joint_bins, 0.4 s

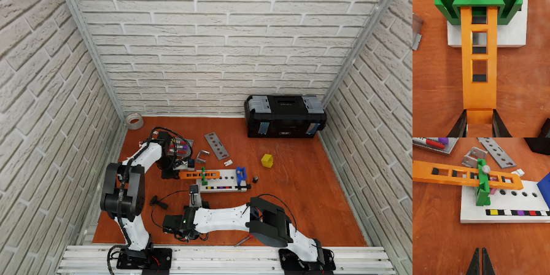R joints 81 132 99 -58 57 77, 208 97 59, 81 -15 -56, -3 -98 22, 3. L joints -7 103 70 -53 19 80, 325 207 64, 2 -33 -94, -100 -3 -1, 26. Camera -118 80 895, 62 0 -78, 0 -100 1

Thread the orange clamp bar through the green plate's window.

128 128 128 128 128 128 7 121 129 128 131 127 121 66
